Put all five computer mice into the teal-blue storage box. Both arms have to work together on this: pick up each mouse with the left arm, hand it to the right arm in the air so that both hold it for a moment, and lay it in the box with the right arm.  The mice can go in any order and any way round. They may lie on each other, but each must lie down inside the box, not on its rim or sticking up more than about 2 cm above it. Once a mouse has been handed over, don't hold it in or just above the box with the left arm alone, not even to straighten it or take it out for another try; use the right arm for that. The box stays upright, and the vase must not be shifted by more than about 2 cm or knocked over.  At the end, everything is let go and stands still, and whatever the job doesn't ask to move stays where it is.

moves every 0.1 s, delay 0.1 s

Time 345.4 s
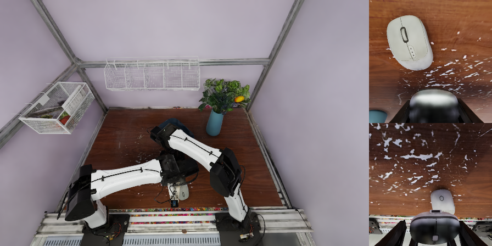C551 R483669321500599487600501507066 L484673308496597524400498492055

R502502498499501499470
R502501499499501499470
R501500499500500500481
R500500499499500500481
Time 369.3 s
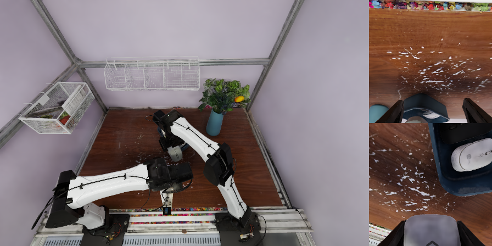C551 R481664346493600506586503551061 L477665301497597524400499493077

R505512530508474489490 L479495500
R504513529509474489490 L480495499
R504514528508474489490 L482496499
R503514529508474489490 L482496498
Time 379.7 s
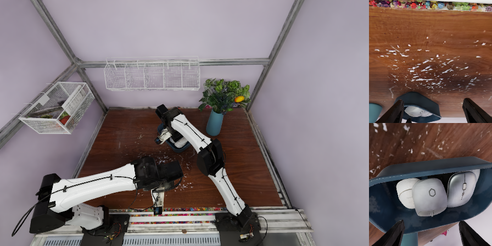C551 R482672374502596528438479576070 L469663301497597524400499492077

hold
hold
hold
hold
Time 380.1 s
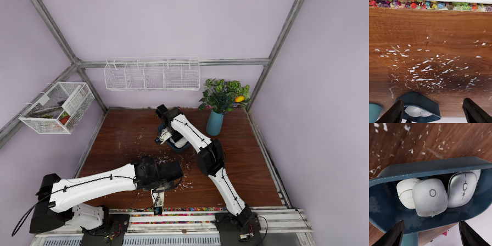C551 R482672374503596528438480576070 L469663301497597524400499492077

done
